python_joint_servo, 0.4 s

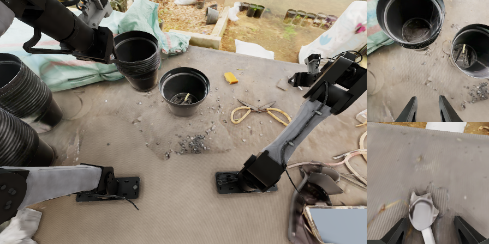R joints -48 152 127 -31 -29 -36, 480 -636 6, 68 -3 -73, -7 -100 -2, 67. L joints -12 73 94 -77 3 3, 282 169 301, 54 -14 -83, -26 -97 0, 30. Camera -85 -7 555, 52 -4 -85, -5 -100 1
right.servo_j([-0.833, 2.651, 2.212, -0.543, -0.503, -0.620])
right.gripper.move(0.067)
left.servo_j([-0.201, 1.273, 1.639, -1.338, 0.049, 0.053])
left.gripper.move(0.030)

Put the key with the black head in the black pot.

right.servo_j([-0.819, 2.658, 2.182, -0.483, -0.497, -0.596])
right.gripper.move(0.068)
